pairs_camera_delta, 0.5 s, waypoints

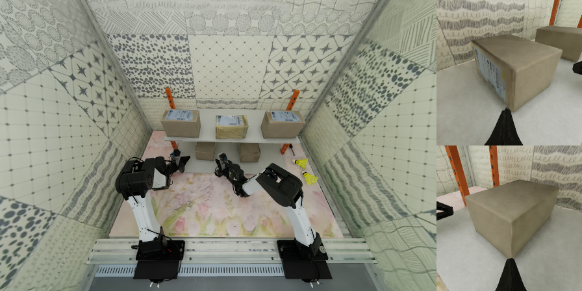R -9 94 845, -58 -51 63, 81 -46 37, 0. L -182 74 859, 68 -46 57, 72 53 -44, 0. Camera 783, 0 -63 -77

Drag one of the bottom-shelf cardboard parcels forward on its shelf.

R: position x=+2 y=-38 z=+42 rotation rx=-0.4 ry=+0.1 rz=-0.4 | L: position x=+16 y=-36 z=+39 rotation rx=-1.4 ry=-0.3 rz=-1.1 grip=+1
